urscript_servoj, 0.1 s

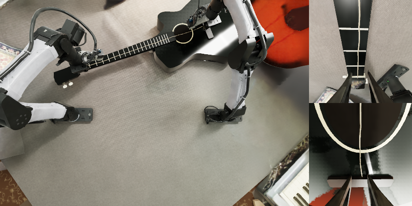R joints 16 138 135 -86 0 -95, 450 -269 107, 2 2 -100, 93 37 2, 32. L joints -22 86 64 -70 0 48, 225 313 111, -3 2 -100, -93 -36 2, 32. Camera -3 9 825, 8 -4 -100, 1 -100 4
servoj([0.2805, 2.4147, 2.3620, -1.5062, -0.0003, -1.6637]) # right
rq_move(166) # right
servoj([-0.3791, 1.4962, 1.1150, -1.2302, 0.0031, 0.8298]) # left
rq_move(166) # left

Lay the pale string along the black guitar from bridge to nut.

servoj([0.2408, 2.2630, 2.2527, -1.4529, -0.1247, -1.6853]) # right
rq_move(118) # right
servoj([-0.3445, 1.3749, 1.1755, -1.2726, 0.0595, 0.8607]) # left
rq_move(116) # left
